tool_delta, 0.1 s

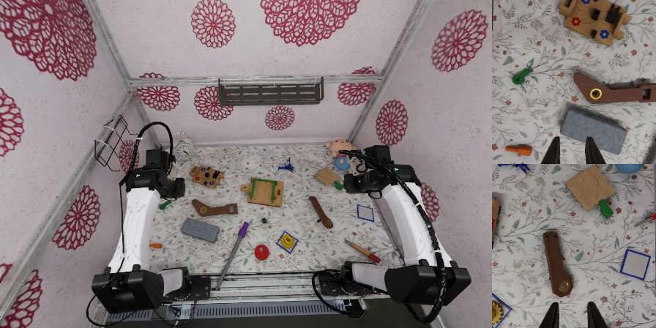R 377 638 425, 0 89 46, 100 0 2, 21. L -267 643 415, -2 89 45, 100 0 3, 21. Camera 891, -1 77 64, 100 1 0

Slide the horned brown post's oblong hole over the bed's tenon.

R500500500500500500499 L501502494499501501499
